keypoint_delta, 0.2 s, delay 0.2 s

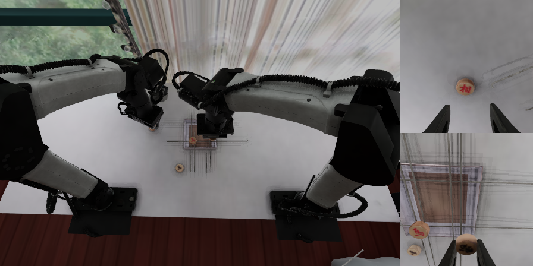R 36 548 236, -1 100 1, 100 1 4, 24. L -180 567 290, -2 100 -4, 89 0 -46, 47. Camera 614, -1 91 41, 100 1 0

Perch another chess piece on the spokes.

R484506496507499499494499496 L496517503504501503499500512
